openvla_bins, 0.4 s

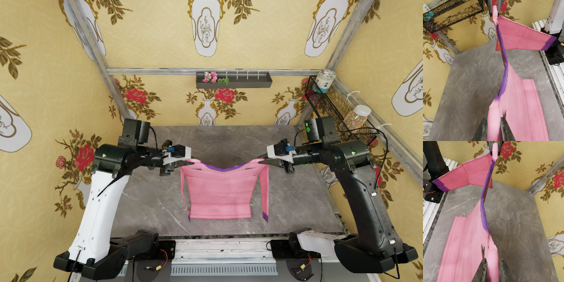R 166 63 567, -87 18 46, -3 -95 31, 11. L -70 64 565, 87 14 47, 2 95 -32, 12. Camera 877, 0 -64 -77

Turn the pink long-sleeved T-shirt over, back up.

128 135 100 128 128 128 0 128 135 98 154 131 125 0
